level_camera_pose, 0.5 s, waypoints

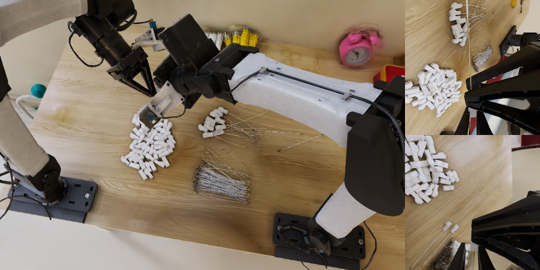R -87 555 367, -53 76 37, -63 -65 43, 16. L -115 552 352, 58 66 -48, 50 -75 -43, 9. Camera 704, 0 91 41, 100 0 0
R478639342447576537437435543016 L471638338558566452550425457009

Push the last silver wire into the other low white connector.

R488627343447575539438434543017 L471640338552570451552429453000
